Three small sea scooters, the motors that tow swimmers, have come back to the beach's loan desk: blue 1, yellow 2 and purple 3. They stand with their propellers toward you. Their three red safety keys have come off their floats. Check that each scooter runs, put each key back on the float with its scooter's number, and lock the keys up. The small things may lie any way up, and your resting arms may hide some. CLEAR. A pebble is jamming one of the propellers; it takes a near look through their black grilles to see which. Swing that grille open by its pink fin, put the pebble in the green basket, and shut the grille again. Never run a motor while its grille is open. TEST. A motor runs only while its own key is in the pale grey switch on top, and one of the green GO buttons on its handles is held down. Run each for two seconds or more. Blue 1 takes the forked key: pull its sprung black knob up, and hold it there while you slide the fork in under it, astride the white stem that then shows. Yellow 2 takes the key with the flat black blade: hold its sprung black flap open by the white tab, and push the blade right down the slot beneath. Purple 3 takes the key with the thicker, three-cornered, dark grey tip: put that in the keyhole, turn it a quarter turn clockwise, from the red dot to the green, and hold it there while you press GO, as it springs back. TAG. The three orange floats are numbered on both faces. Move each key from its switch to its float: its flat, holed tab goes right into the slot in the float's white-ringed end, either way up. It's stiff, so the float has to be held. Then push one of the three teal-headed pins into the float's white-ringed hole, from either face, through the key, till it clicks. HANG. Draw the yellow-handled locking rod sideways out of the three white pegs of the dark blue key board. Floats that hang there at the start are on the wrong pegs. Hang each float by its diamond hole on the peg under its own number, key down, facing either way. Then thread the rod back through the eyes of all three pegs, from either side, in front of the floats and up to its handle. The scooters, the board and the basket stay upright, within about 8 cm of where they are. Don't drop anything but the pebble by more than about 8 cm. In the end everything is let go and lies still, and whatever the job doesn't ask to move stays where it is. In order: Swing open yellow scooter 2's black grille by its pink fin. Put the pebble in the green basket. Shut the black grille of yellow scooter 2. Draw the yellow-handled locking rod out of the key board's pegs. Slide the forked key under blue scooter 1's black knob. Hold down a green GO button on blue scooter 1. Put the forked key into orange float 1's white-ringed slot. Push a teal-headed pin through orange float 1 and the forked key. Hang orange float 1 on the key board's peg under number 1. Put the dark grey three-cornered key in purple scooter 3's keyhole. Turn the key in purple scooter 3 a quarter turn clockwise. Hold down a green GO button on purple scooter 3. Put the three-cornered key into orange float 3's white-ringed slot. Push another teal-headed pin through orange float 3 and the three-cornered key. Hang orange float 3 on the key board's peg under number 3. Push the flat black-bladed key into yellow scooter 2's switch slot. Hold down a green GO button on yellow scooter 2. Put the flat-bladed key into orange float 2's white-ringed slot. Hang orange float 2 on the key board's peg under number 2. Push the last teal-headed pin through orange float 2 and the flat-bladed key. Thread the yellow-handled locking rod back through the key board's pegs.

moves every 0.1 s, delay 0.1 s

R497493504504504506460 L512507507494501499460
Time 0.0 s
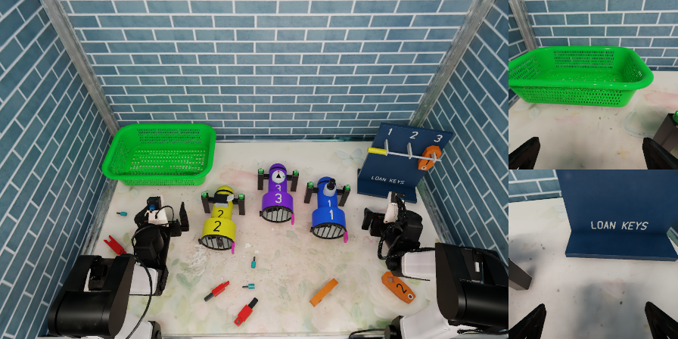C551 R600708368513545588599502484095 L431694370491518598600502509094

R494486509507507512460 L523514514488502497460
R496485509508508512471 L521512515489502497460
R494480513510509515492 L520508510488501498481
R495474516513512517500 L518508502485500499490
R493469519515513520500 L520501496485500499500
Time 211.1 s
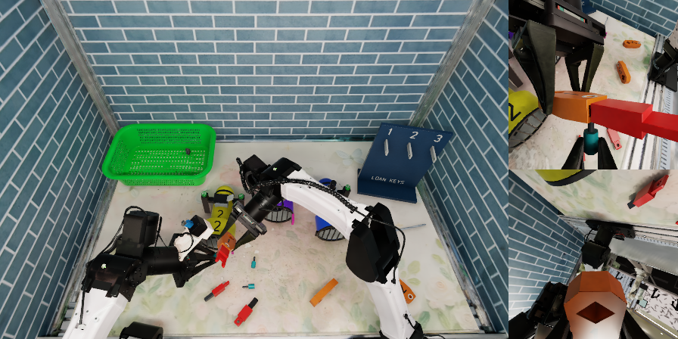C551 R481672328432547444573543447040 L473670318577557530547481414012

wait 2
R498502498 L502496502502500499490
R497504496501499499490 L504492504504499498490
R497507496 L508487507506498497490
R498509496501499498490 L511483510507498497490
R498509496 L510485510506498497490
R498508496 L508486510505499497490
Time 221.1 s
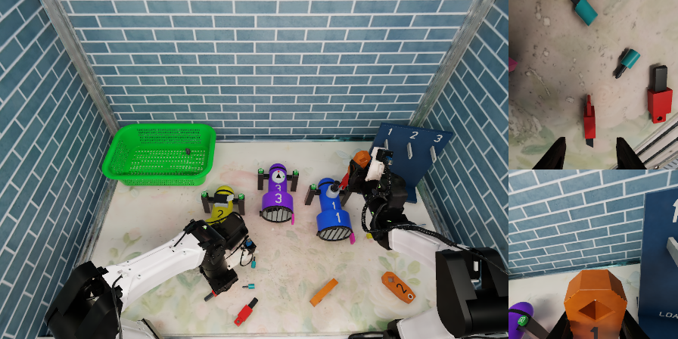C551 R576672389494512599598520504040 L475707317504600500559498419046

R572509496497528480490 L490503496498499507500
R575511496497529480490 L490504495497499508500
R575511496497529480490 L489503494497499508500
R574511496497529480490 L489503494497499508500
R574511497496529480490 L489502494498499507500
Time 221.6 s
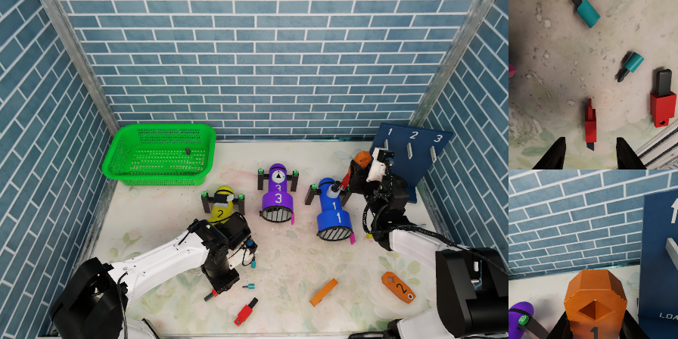C551 R577672389493511599598520505040 L475708317502600501559499420046

R574511497496530480490 L489501494498499507500
R574511497496530480490 L489501494497499506500
R573511497496530480490 L489501494497499506500
R573511497496530480490 L489501494497499506500
R573511497496530480490 L491501495498499505500
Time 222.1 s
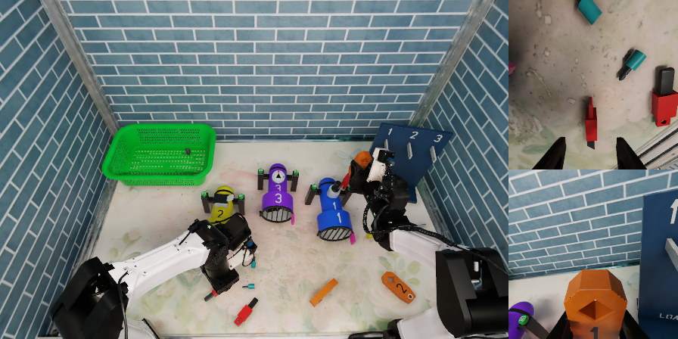C551 R577672389493511599598520505040 L475708317500600500560500420046

R573511497496530480490 L494501497498499503500
R574511497496530480490 L497500498
R573511497496530480490
R573511497496530480490
R574511497496530480490
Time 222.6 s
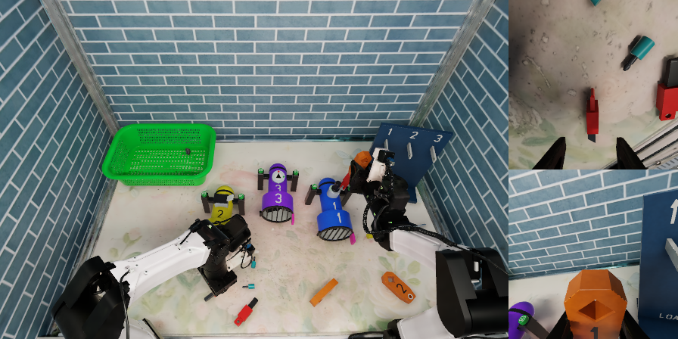C551 R577672389493511599598520505040 L473708316496600498560501420046

R500500500500500500490 L500500500
hold
R506500501
R514498502501506498490
R514498502501506498490
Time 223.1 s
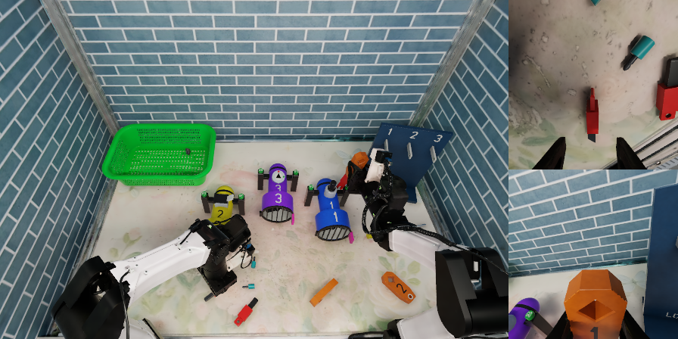C551 R575672389490512599597521508040 L473708316496600498560501420046

R514498502501505498490
R512487501501505498490 L500500500500500501500
R509476501501505498490 L500501499
R508466500501505498490
R508456499503505498490 L500502500
R516453491504507496490 L500502500500500502500
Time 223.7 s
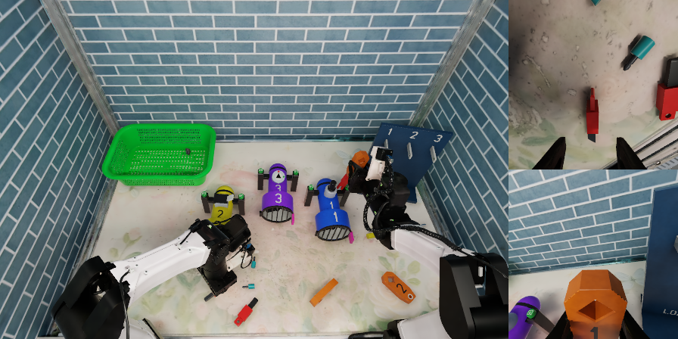C551 R575670388490516598598520506040 L473708316496600498561501420046

R523454483505509494490 L500503499
R530468475506512490490 L500503499499500503500
R533481471507513487490 L499503500
R522492477506509489490 L499502500
R522506487506510489490 L499501500
